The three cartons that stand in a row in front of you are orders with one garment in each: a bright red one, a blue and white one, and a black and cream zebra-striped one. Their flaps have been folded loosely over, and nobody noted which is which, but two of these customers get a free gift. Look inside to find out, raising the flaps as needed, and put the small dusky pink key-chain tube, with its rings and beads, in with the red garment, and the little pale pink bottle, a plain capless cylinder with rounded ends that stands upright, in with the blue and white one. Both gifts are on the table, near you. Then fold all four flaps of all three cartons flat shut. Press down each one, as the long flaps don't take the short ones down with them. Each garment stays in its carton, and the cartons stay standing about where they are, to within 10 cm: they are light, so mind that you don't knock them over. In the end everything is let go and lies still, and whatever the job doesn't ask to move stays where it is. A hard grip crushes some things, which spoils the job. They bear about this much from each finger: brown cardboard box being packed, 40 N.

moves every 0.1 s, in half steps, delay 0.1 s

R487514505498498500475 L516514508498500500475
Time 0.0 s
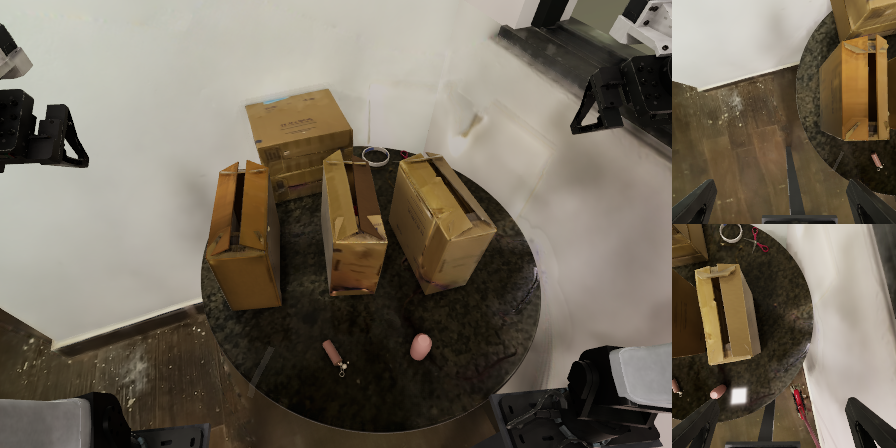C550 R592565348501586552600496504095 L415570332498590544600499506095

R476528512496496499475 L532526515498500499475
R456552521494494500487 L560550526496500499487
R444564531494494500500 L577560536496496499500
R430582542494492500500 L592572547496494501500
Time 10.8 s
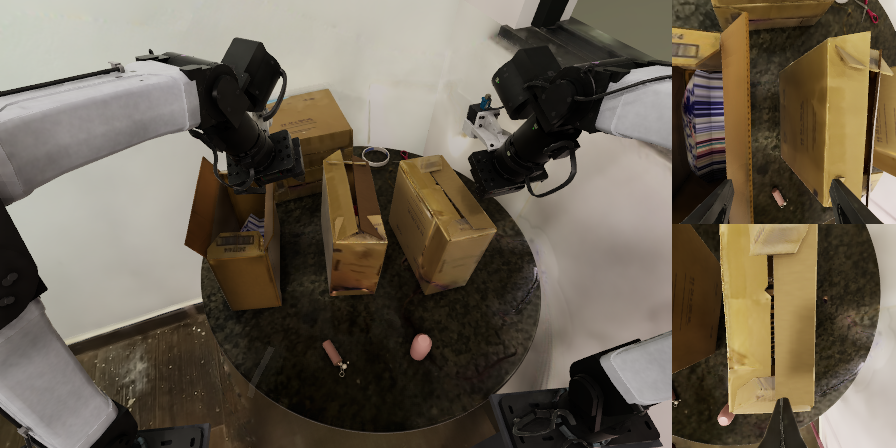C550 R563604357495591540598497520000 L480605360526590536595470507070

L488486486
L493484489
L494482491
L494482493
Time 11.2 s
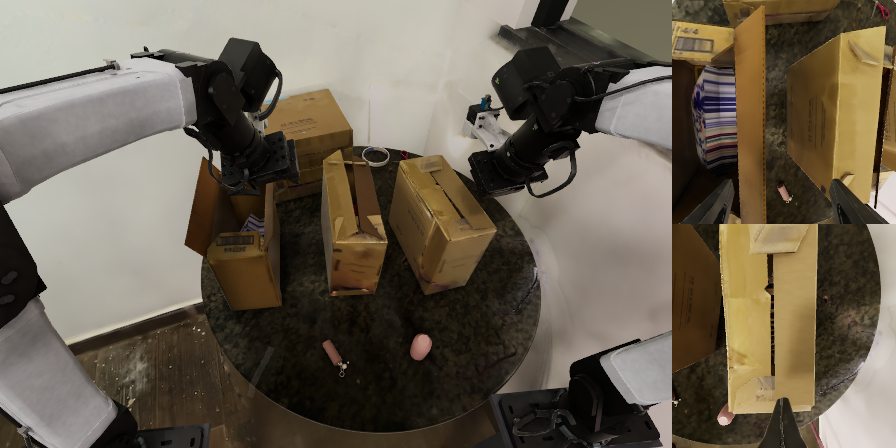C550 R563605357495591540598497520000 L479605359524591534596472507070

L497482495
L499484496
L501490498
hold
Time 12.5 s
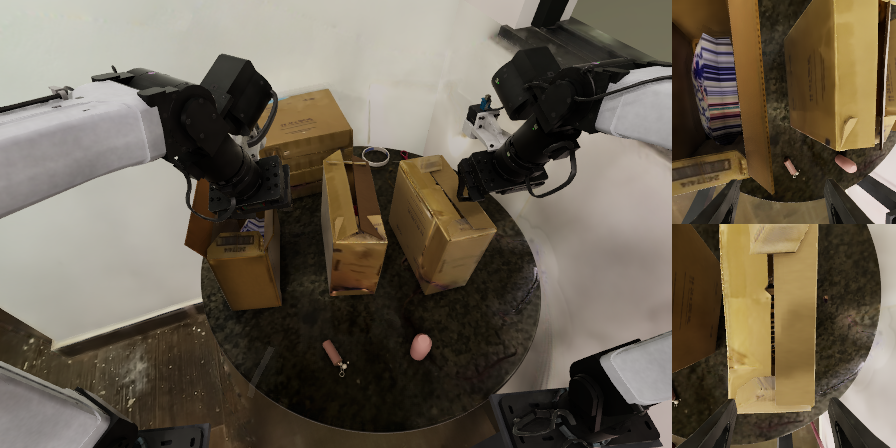C550 R563605357495591540598497520069 L479603340526591532596473498062

R461498501498504500500 L553544398503514514500
R427496504498508500500 L578556423503510514500
R408496511498514499500 L595566441503508514500
R386498516497522497500 L611574456505506513500
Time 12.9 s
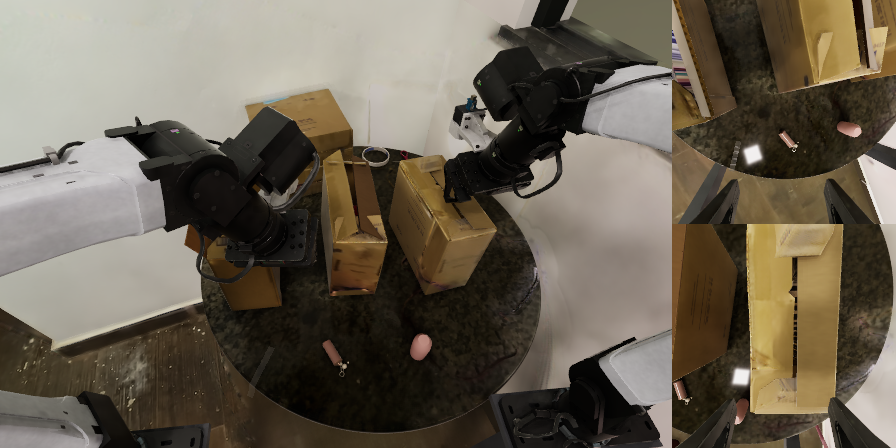C550 R555604356493591540598498522069 L490607321526592530596478483062

R376500515497528497500 L619584466504506516500
R370500514497532497500 L625580473508506515500
R371500514497534495500 L632566477511506510500
R388500514497534495500 L629564478512508507500
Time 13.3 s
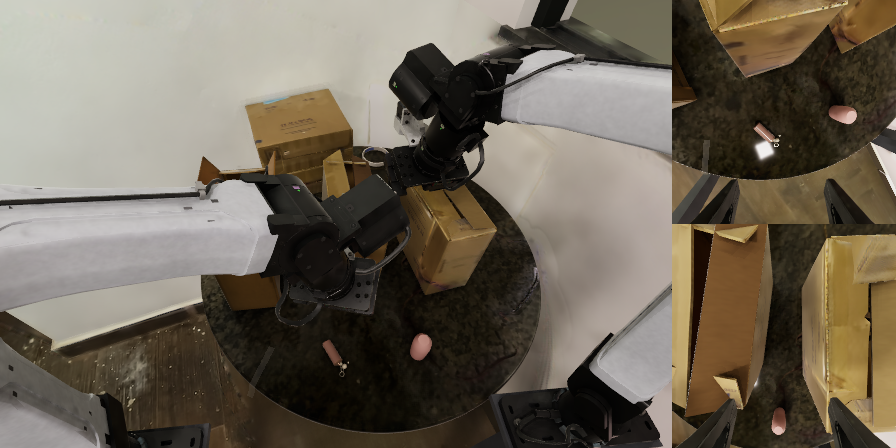C550 R531603357494592539599499517069 L509620313520594526595487473062

R402502512496534493500 L618570479510508508500
R432506507498530490500 L600582481509510510500
R450508504498526490500 L588590480507510513500
R484512500497520488500 L568588483507510513500
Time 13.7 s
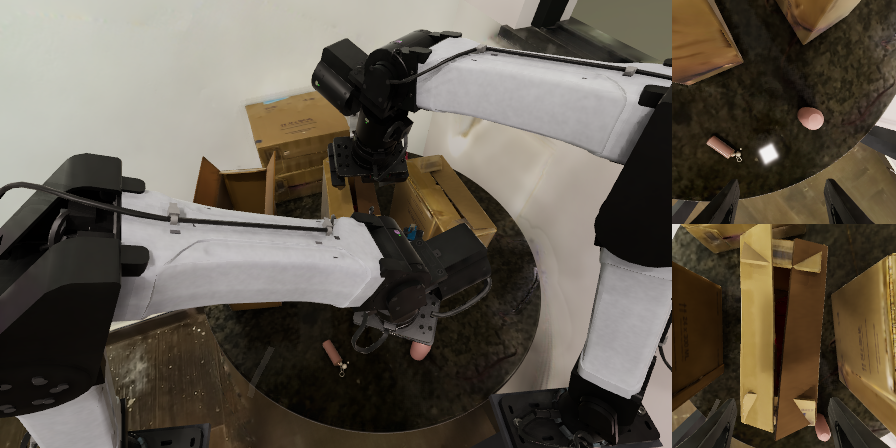C550 R511602359497592538600501506069 L529630308520594527593491464062

R504512501497514488500 L558584485507510513500
R515512502500510490500 L540570488507510511500
R514512505500508490500 L531560492506508509500
R510510506502506491500 L515544494506506509500
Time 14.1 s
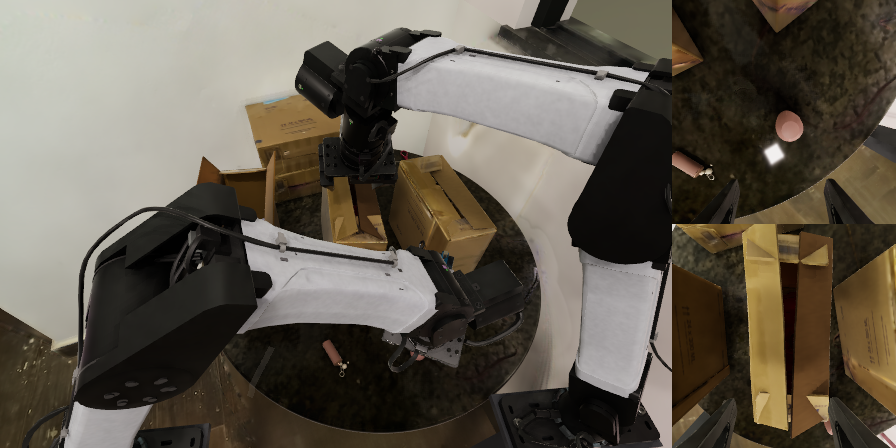C550 R509602358500593537600500501069 L538640306518595526591494459062

R508510506502504491500 L507532496506504507500
R506510507502504493500 L500526498506502507500
R503508505 L497524497506502507500
R500504502 L497526497506500507500
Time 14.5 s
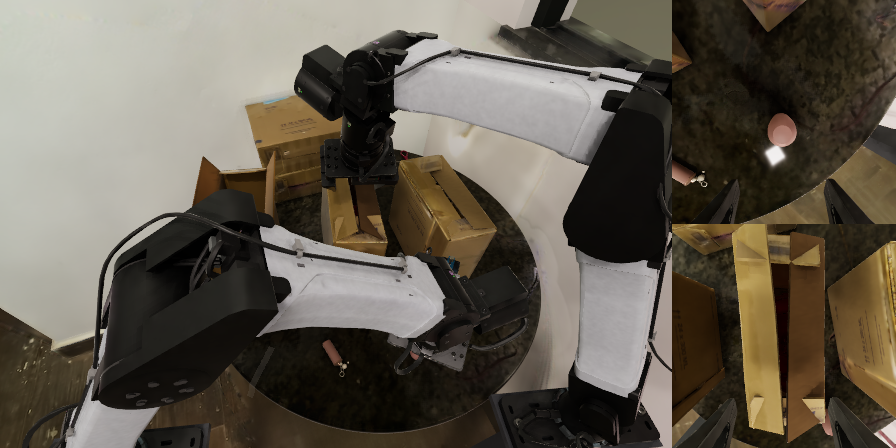C550 R510603359503593537600497499069 L540642305518595526590494457062

L497526497506500507500
L495524497504500507500
L495518497503500505500
L496508501
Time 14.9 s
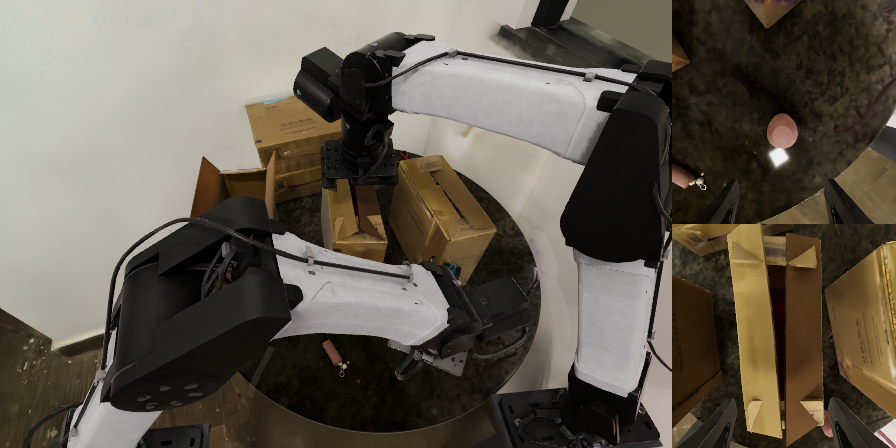C550 R511603359504592538600496498069 L540645305516595528590498456062

hold
hold
L498502499
L496502499
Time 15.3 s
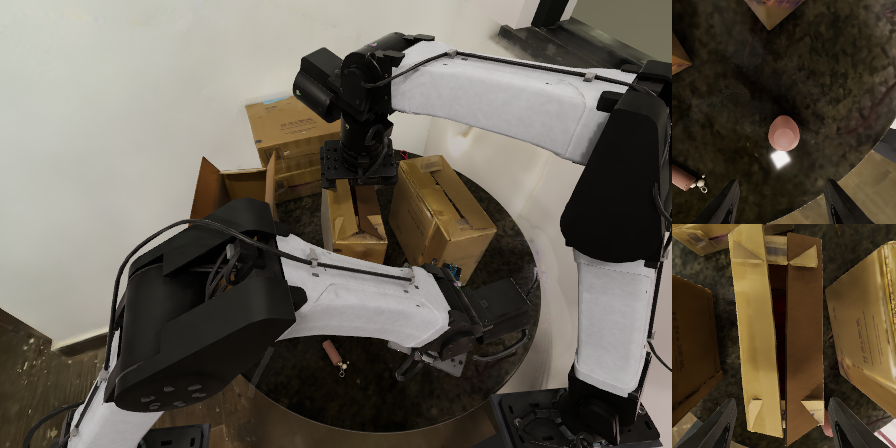C550 R511603359504592538600496499069 L540645305516594529590499456062

L496502499
L498502499
L498502499
L497502497
L496502499
L498502499
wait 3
R502500508500498498500 L505512503
R502502516 L508526508
R508506531500498492500 L512546514
R514512540499498488500 L515560519
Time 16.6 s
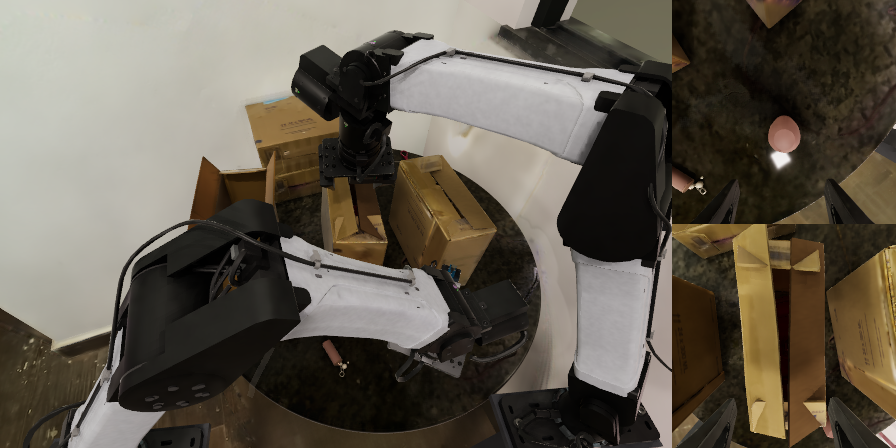C550 R509603360504592539600496499069 L540647305515594529590499456062

R523516552498498482500 L518562522
R533518560499498480500 L521558526
R536516563500496477500 L522540530
R538516563500496475500 L524528529500500494500
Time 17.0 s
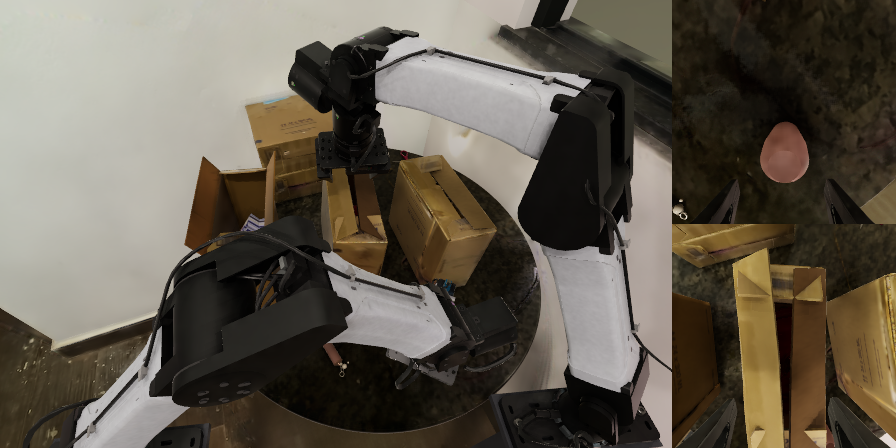C550 R509605368507592539600492500069 L540659306512595528590501456062

R537514559500496475500 L523512525500500494500
R537516557498496476500 L522506521500500494500
R538516546496496476500 L516502516
R538514538497496478500 L512500514
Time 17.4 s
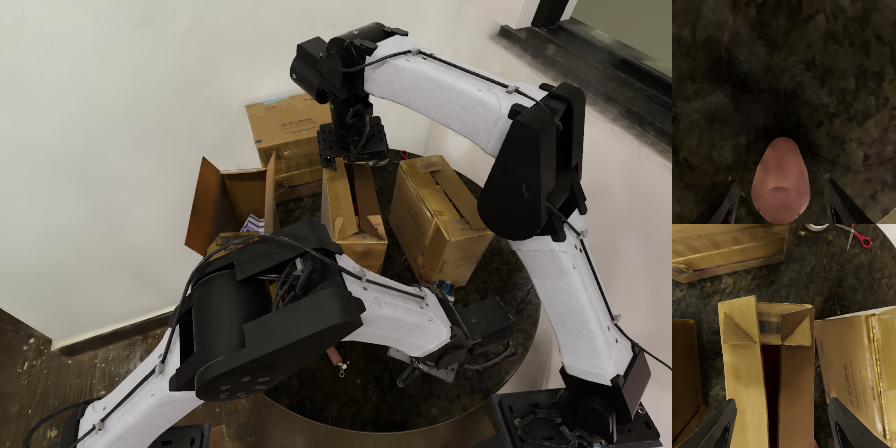C550 R511606378513590541599485501069 L542662308514595529590500456062

R536512522495496481500 L510500514
R532510513496498483500 L510500514
R527506508497498486500 L507500513
R524508504497500488500 L507500513
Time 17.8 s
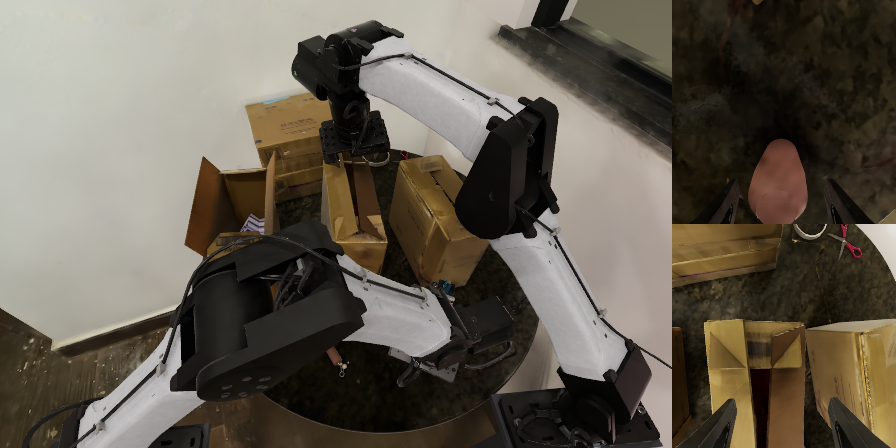C550 R512607382518590541598480503069 L542662308514595529590500456062

R525508502496500491500 L507498511
R522508505496500493500 L505500505
R520508505498500492500
R520508505499502494500
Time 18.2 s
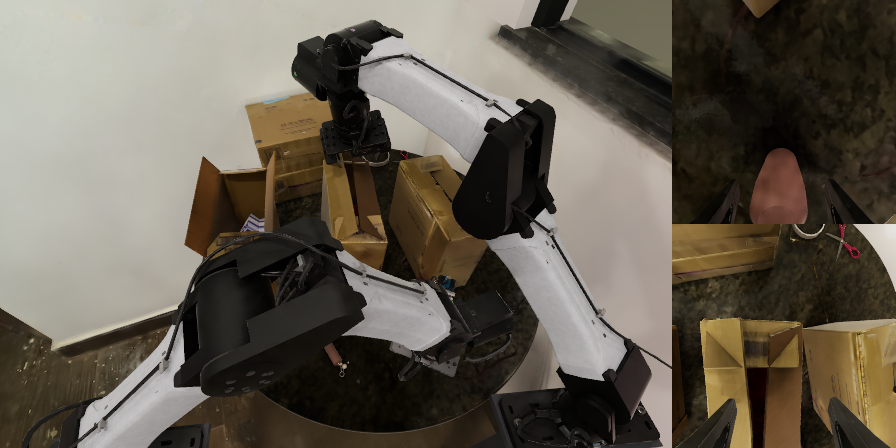C550 R513607382519590540597478503069 L543662310515594529590499457062

R517508504
R513508501
R506502500
R500496502
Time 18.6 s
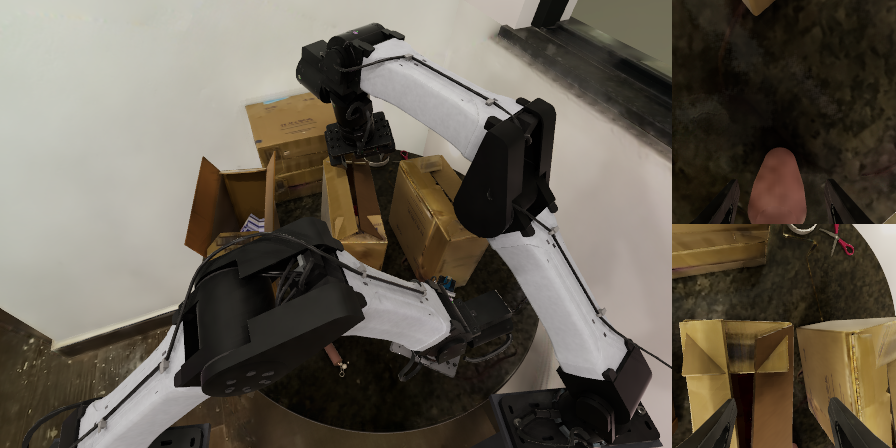C550 R515608383522590539597475503069 L543662310515595529590499456062

R498496500
R498496500
R498496500
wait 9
R502500500 L500500500500500500463
R506502500 L498500500500500500463
R512508499 L500500500500500500481
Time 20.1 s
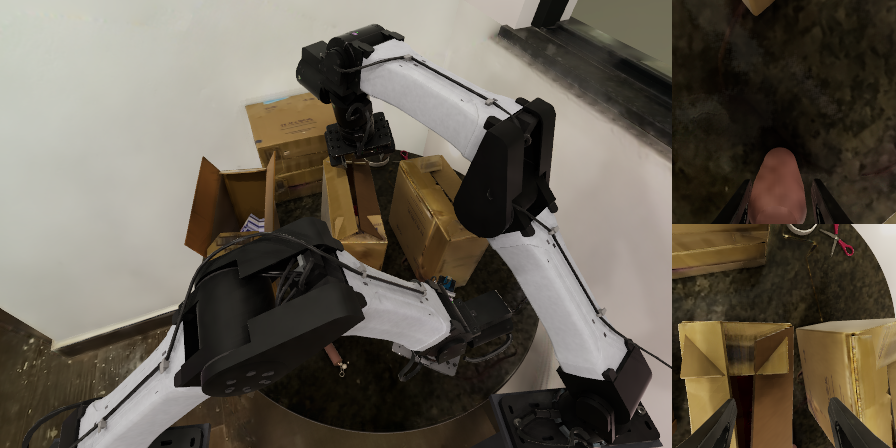C550 R516610383522589539597475503069 L543662310515595529590499456038

R513504503 L500500500500500500493
R508504506505498505500 L500498500500500500493
R502506510506498507500 L498498500500500500493
R500506510506498507500 L500488500
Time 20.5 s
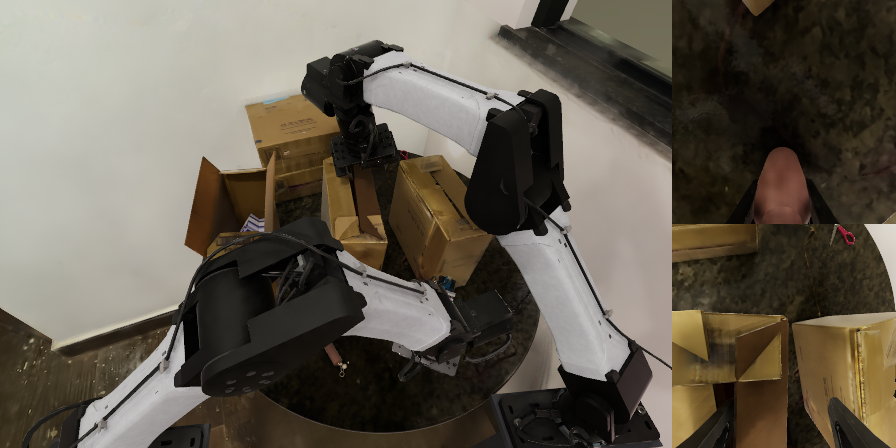C550 R518615382524590537596472503069 L543662310515595529590499456032

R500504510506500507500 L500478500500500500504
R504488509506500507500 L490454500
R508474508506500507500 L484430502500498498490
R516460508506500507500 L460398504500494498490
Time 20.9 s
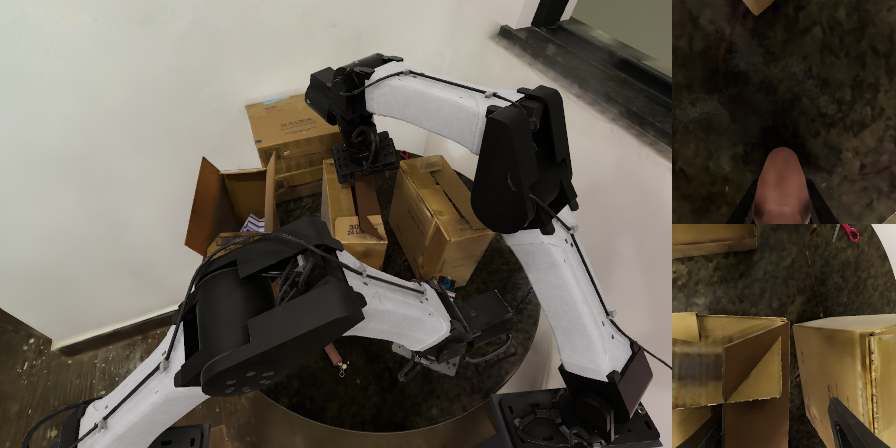C550 R519618382524590537596473503069 L543661310515595528590499456032

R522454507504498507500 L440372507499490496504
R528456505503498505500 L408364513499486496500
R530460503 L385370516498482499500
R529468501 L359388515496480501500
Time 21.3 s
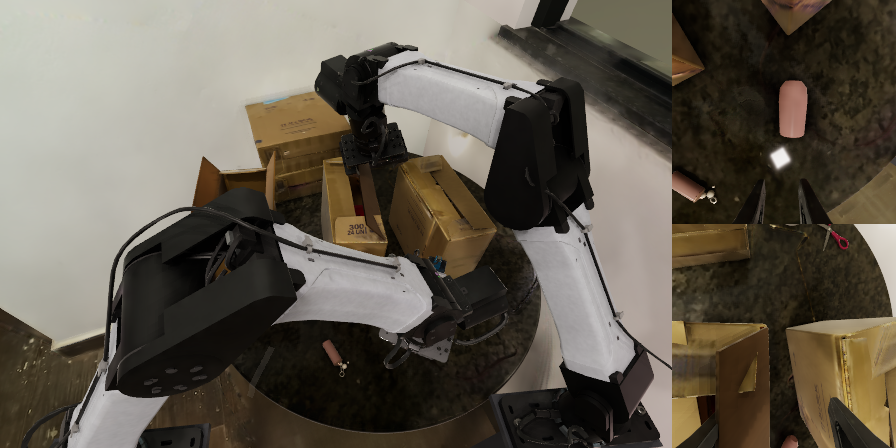C550 R523614384523589539596474502069 L534645311515594529591498459026

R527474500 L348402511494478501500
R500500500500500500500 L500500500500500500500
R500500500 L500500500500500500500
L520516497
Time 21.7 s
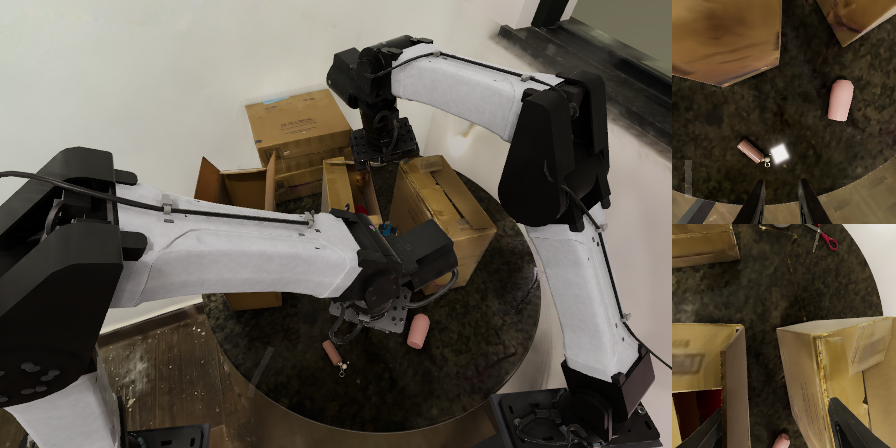C550 R527612384524589539596473502069 L520634314513595530594498467026

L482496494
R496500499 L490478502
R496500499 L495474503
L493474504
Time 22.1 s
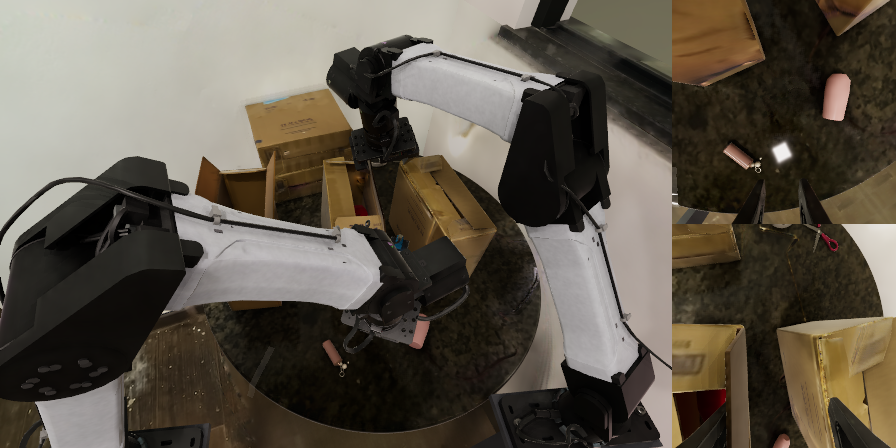C550 R527612384524589539596473502069 L521638312511595528594499465026

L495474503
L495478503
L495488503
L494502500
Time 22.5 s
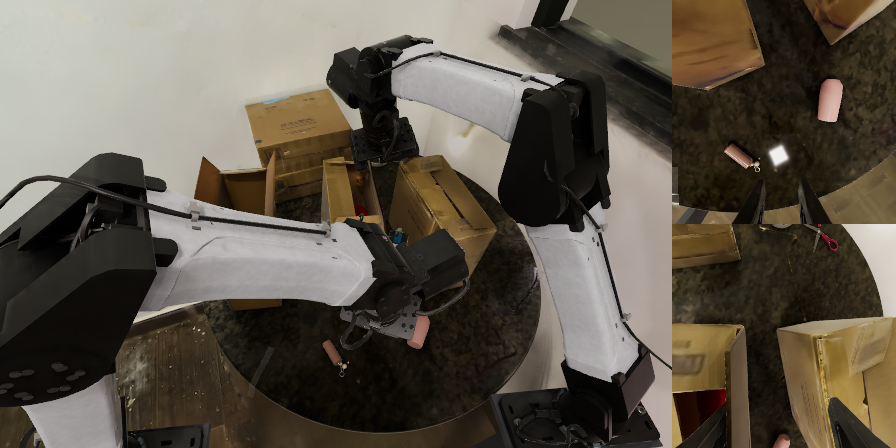C550 R527612384524589539596473502069 L521634313514594530594497465026

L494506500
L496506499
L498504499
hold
